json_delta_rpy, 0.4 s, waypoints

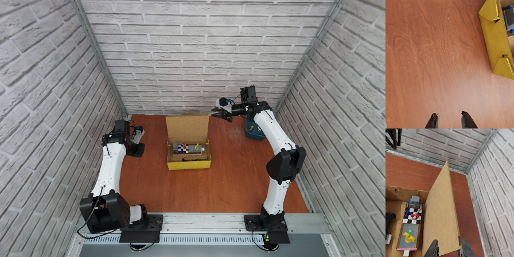R 444 -50 333, 20 90 -38, 93 -6 35, 23. L 291 330 200, 36 -7 -93, -19 -98 0, 22. Camera -124 64 901, 63 -1 -78, 0 -100 1

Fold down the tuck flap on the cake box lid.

{"right": {"position": {"x": 18.4, "y": 23.3, "z": -11.6}, "rotation": {"roll": -1.9, "pitch": -4.0, "yaw": 6.4}, "grip": 0.26}, "left": {"position": {"x": 3.2, "y": 0.6, "z": 3.8}, "rotation": {"roll": -0.1, "pitch": -2.9, "yaw": 1.1}}}
